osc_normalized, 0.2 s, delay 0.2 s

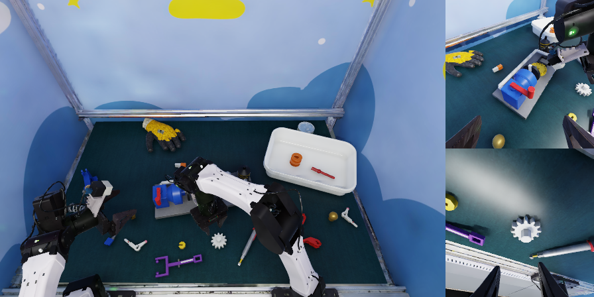R 198 -30 92, -27 -13 -95, 50 -86 -2, 40. L 234 235 195, 65 -66 -38, -71 -70 0, 89. Camera -125 -58 883, 64 -1 -77, -1 -100 0

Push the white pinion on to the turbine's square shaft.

[-0.004, -0.003, -0.031, -0.002, 0.003, -0.001, 0.18, 0.000, 0.000, 0.000, 0.000, 0.000, 0.000, -0.85]
